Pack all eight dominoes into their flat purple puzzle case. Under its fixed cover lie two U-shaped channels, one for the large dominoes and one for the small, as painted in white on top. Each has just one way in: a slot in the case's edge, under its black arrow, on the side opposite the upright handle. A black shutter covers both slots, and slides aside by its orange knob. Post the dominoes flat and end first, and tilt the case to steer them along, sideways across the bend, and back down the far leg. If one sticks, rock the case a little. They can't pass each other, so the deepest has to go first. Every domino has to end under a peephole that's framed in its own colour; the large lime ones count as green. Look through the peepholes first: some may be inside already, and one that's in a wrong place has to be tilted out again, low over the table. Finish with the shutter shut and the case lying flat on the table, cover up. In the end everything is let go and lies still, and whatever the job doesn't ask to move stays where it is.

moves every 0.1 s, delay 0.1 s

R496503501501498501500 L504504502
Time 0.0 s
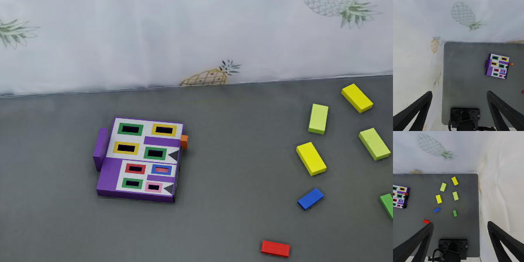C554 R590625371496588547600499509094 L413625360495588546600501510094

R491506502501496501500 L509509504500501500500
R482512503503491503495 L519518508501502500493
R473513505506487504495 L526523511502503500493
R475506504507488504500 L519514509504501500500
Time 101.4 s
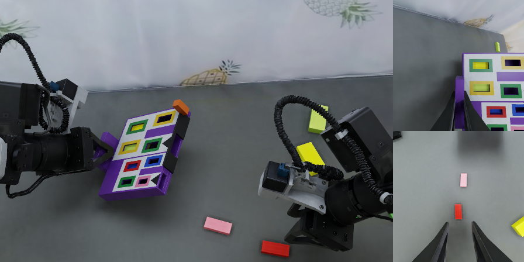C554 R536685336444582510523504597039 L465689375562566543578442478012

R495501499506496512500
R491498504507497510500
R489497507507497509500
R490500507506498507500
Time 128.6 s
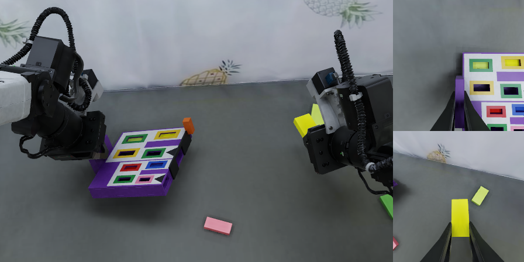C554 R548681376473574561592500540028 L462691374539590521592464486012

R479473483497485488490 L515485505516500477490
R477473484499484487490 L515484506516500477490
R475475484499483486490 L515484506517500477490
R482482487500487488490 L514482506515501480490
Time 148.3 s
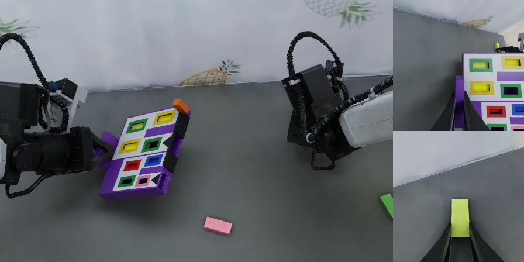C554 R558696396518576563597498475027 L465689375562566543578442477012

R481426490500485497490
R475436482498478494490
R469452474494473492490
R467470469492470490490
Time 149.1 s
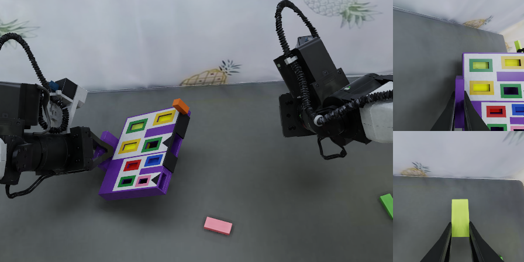C554 R545676386503577564598486513027 L465689375562566543578442477012

R463473472496468495490
R463473471496468495490
R463473470496468495490
R463473470496468495490
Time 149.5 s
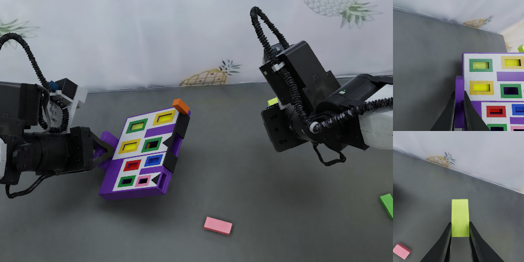C554 R535673379492580560590480539027 L465689375562566543578442477012

R464472469495467495490
R465472468495467495490
R466472467495467495490
R466475467495469495490
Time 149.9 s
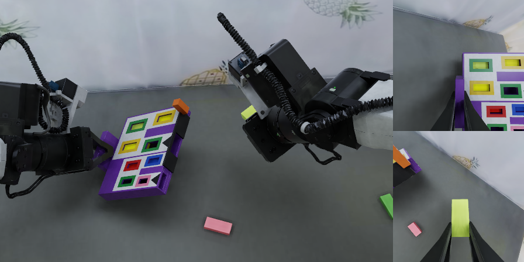C554 R526668372482583553574476563028 L465689375562566543578442477012

R467478467495470495490
R466483472495474496490
R467489476494478496490
R471494480494483496490
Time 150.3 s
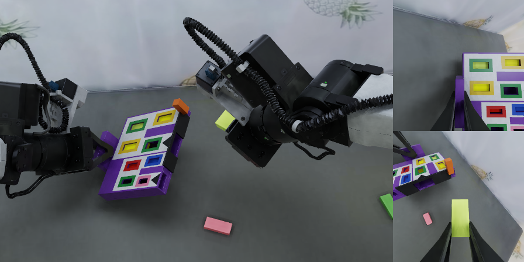C554 R516664367475584548558473577028 L465689375562566543578442477012

R480495483495487498490
R483494486496491499490
R484493489496493500490
R481493490497493501490
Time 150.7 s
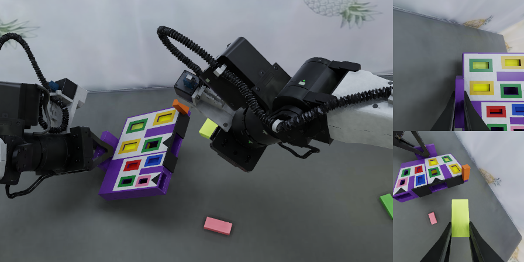C554 R512664365474586545552473581028 L465689375562566543578442477012

R483494491497494501490
R484493491497495502490
R486491492497495502490
R485490492497495502490
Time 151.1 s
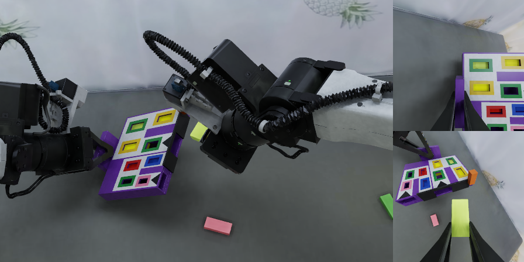C554 R509665365474586544550473582028 L465689375562566543578442477012

R485491492497496502490
R485492491497496502490
R488493491497496502490
R491492491497497502490
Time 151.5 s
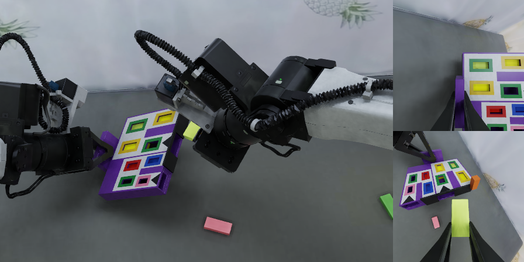C554 R507666365474586543549473583028 L465689375562566543578442477012

R492490492497497502490
R492490492497497502490
R492490492497497502490
R493492491497497502490
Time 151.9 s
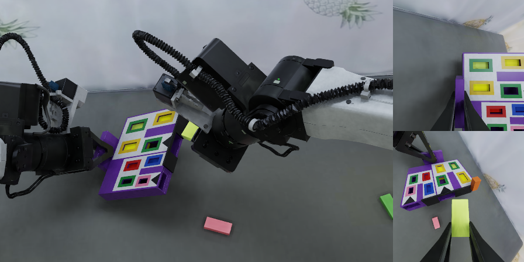C554 R506665365474586544549473583028 L465689375562566543578442477012

R494492491497497502490
R494492491497497502490
R494492491497497502490
R494492490497497502490
R494492491497497502490
R494493491497497502490
R495493492497498502490
R495493492497498502490
R495493493497498502490
R495493493497498502490
R495493493498497502490
R495493493498497502490
R495493493497498502490
R495493493497498502490
R495493493497498502490
R496494493498497501490
